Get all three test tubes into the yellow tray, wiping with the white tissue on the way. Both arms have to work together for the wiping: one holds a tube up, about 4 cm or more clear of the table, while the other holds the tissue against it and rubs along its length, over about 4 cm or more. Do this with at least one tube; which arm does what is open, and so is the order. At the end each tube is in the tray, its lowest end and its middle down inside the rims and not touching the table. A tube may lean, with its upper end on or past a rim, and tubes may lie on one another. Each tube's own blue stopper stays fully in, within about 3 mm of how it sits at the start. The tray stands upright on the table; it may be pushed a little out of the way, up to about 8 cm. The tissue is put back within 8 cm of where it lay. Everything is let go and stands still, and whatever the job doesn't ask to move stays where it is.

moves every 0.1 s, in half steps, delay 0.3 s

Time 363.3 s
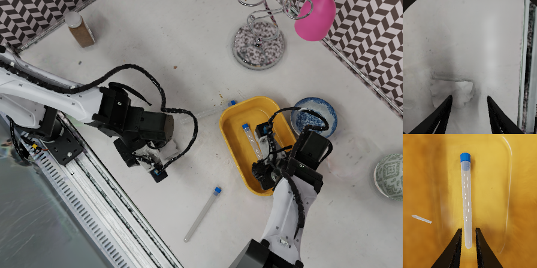C576 R542717287487594532594501535024 L466718291513597478417499444060

R491404482492530501500 L518456516501460496500
R490428481492526501500 L511480518503464500500
R479438472490530502500 L523486532503458503500
R467446459490534502500 L542478543503454500500
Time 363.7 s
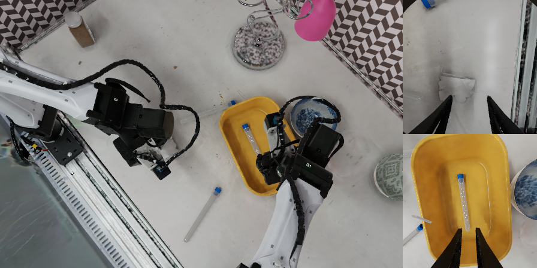C576 R543702288492593535597500524024 L468712291518596478424499435060

R449454446492538501500 L555476552503448497500
R438466437493538499500 L555482552504446498500
R450490442492532501500 L533494538504460501500
R453506441490532499500 L531494534504460501500
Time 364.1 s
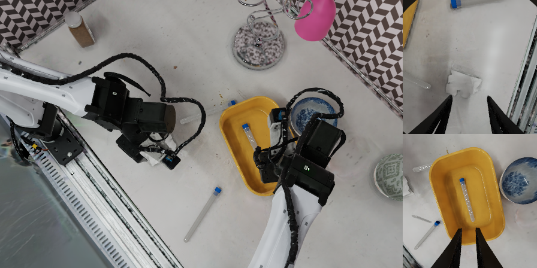C576 R539691285496594535599501510024 L473708296522596482439499421060

R453514441490532499500 L533492536504458501500
R456516447491528498500 L531492534503462500500
R455506448495530496500 L534492537503460500500
R454504446495532496500 L534492540503456500500
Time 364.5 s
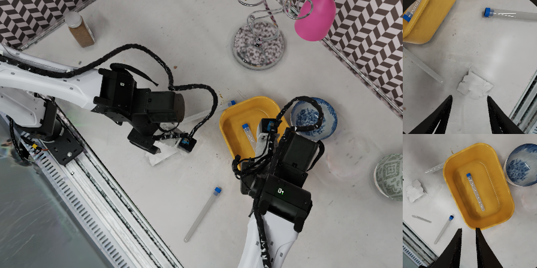C576 R528689276499594533600502496024 L478707300524596486456498410060

R460510451494528498500 L533492536504462501500
R457508448495530496500 L534492537506460500500
R454510443494534498500 L533492538506456500500
R460514445493530496500 L527494536504460501500
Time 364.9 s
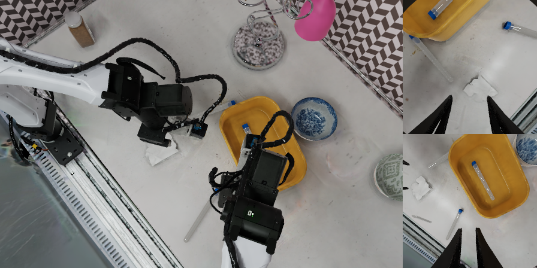C576 R519688269502594533599503485024 L484705305527596491474498403060

R461512444493532496500 L530492539504458501500
R460514439492534494500 L532492543504456501500
R464518443491530495500 L529494537506460500500
R468524444492532494500 L529494540506460500500
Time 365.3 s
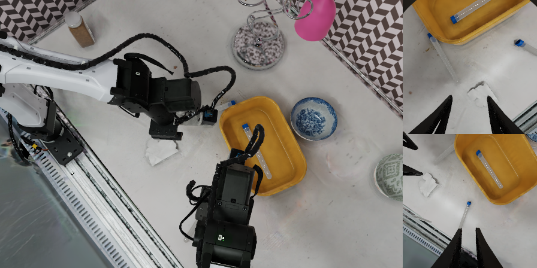C576 R510688263505594533596504474024 L488703308528596495492497400060

R477532449492536494500 L526494538504460501500
R476536451492534494500 L529494540506460500500
R491526464495528493500 L520496532506470500500
R504526474496526492500 L512500529506474502500
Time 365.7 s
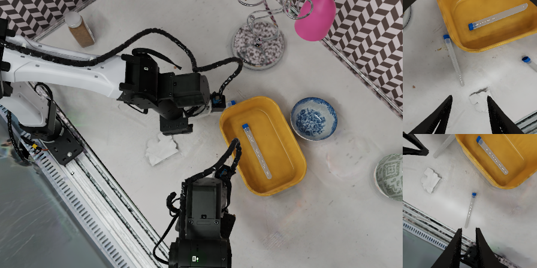C576 R501690255508595530593504464024 L493702312529596500510497401060

R508530481498524490500 L512500526506478502500
R506536481496518489500 L514500527507478501500
R506530487498516490500 L512500526507480501500
R509524492501514490500 L511500525507482501500
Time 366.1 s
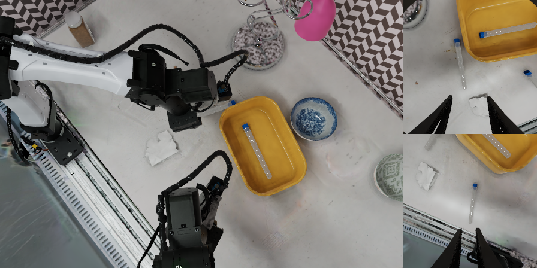C576 R497693251510596527589503454024 L496701315529596503523496403060

R508522494502512491500 L511500525507484501500
R508522494501512490500 L511500525507484501500
R506522492501510490500 L511500525506486502500
R510518495501510490500 L509502523506486502500
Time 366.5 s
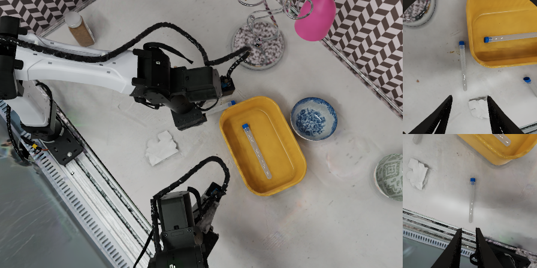C576 R496697249512596525586503449025 L497700316528596505530496405060

R512516495501506490500 L507502519507490501500
R514510496501506490500 L501504517507492501500
R514508496501502490500 L501504514507496501500
R514508496501502490500 L501504514507496501500
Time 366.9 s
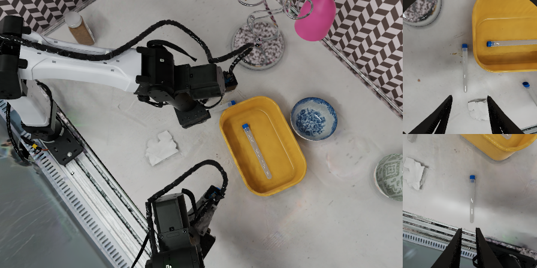C576 R495699248513596525584503445025 L499700317528596506535496406060

R514508496499502489500 L501504514509496502500
R513506498499502492500 L502504513506496502500
R508504499500500494500 L502504510
R506504500 L500500506
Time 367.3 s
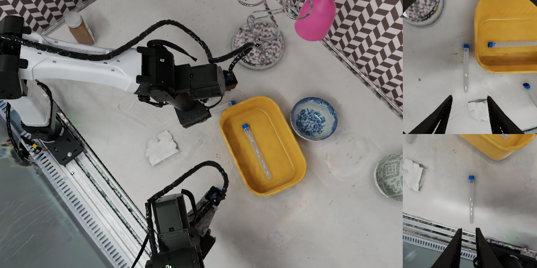C576 R496700248515596525583502445025 L499700318528596508536497407060

R504502498
hold
hold
hold
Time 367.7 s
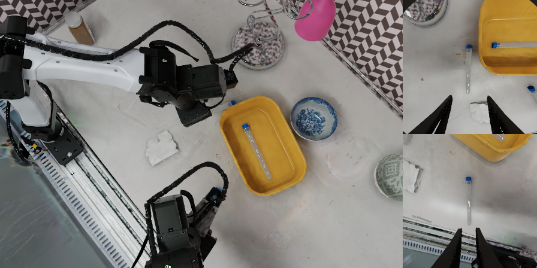C576 R497700248517595525583500444025 L499700319527596510537500407060

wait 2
R501528508500500500514 L506528505500502500479
R503558518500502500514 L512556510500504500479
R506570524500502500507 L514574512500506500488
R507570529 L509590511499508502500
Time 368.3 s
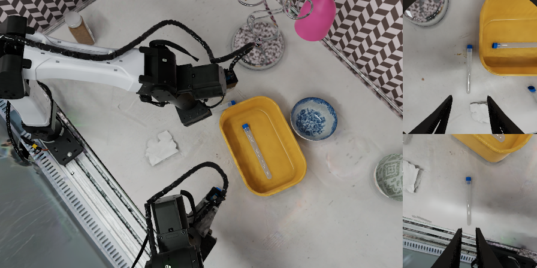C576 R497700248517595525583500445031 L499700319527596510537500407051

R505558538509502502500 L509584505500508500500
R503552537509500502500 L514570502500508497500
R501538530507500504500 L515550497498508496500
R499530526507500504500 L513544498498508496500
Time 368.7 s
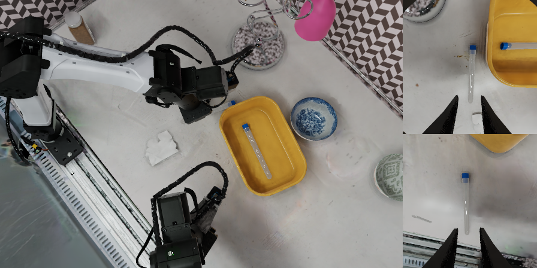C576 R498713249519596522583496444038 L500711322525596511538501407039

R499524523507500504500 L505540497497506497500
R499526517 L501542496497506500500
R500524513 L498542493499506502500
R499522510 L496540492499506502500
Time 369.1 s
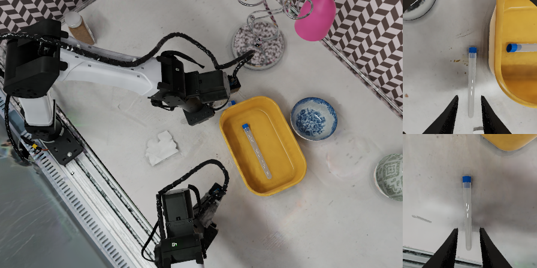C576 R499718252519595524583498444038 L503717323528595511536500407039

R499520510 L495538493497506503500
R499522507 L495536493497506503500
R499522507 L495538493497506503500
R498516506 L492530494497506503500
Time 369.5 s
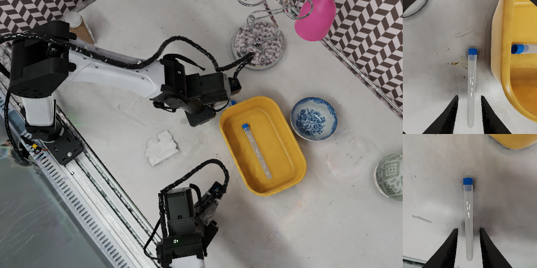C576 R499722253519595525583498444038 L503720323528595511536500407039

R496510505 L491526492497506503500
R496506505 L491522492497506503500
R497506500 L490520494497506503500
R497506497 L488522492497504503500
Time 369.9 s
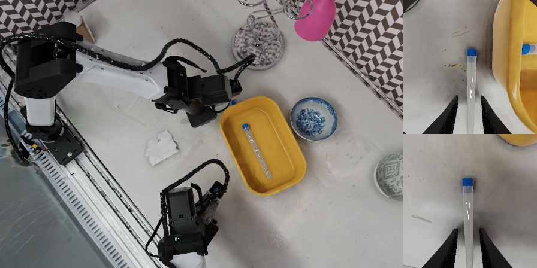C576 R500724254519595525583498444038 L504722323528595511536500407039

R497506497 L487522491497504503500
R497504497 L488518492
R497504500 L497510495
L498506496
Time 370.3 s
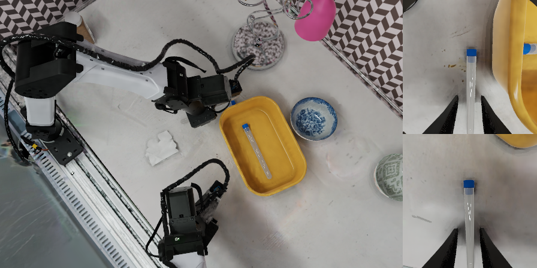C576 R500724254519595525583499444038 L503723323528595510535500406039

L497506497
L497506497
L497506497
R497502500499502502462 L497506497499500502462
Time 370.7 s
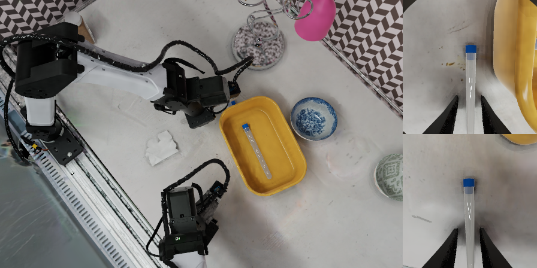C576 R499724254518595525583499444038 L503724323528595510534500406039

R497502500499502502462 L496506499499500502462
R497502500499500502485 L493506499499500504485
R497500500499500502489 L493506499499500504489
R497500500499500502489 L494506498499500504489
R496502499499500502489 L493506499499500504489
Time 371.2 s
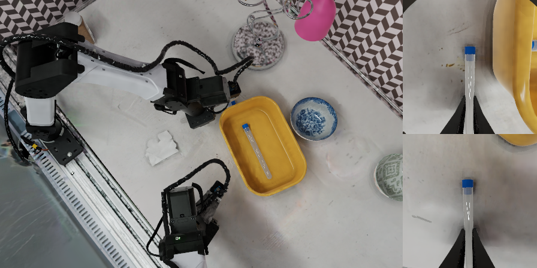C576 R500724254519595525583498444013 L504724323529595510534500406013

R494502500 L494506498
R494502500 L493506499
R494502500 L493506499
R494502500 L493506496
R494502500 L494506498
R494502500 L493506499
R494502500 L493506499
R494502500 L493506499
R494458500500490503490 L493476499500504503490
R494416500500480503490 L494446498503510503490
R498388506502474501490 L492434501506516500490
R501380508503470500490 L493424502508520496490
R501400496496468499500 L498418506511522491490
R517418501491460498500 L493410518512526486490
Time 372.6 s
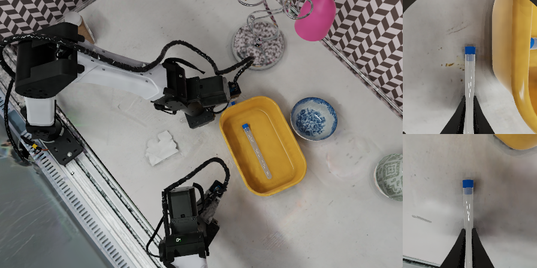C576 R499716255516595527586501449000 L502723323526596509531501405013

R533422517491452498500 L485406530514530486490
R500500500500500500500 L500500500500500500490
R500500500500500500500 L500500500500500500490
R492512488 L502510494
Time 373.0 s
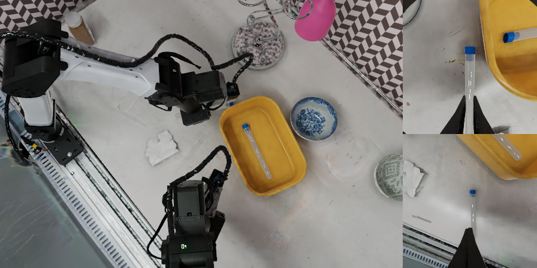C576 R503702258511595529592501462000 L500715324530595510519504402013

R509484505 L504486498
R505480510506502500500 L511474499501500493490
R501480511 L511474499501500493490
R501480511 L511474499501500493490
